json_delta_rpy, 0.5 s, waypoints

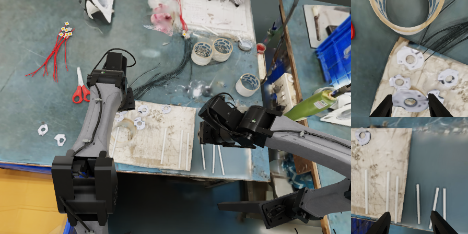R 298 -76 109, 28 6 -96, -25 -96 -14, 56. L 478 182 71, 20 -3 -98, -2 -100 3, 50. Camera 141 162 755, 34 -21 -92, -27 -96 12

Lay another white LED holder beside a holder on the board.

{"right": {"position": {"x": -137.9, "y": -88.9, "z": 32.5}, "rotation": {"roll": -1.3, "pitch": -9.5, "yaw": 31.7}, "grip": 0.65}, "left": {"position": {"x": -49.1, "y": -135.2, "z": -17.7}, "rotation": {"roll": 2.3, "pitch": 5.3, "yaw": -17.3}, "grip": 0.49}}
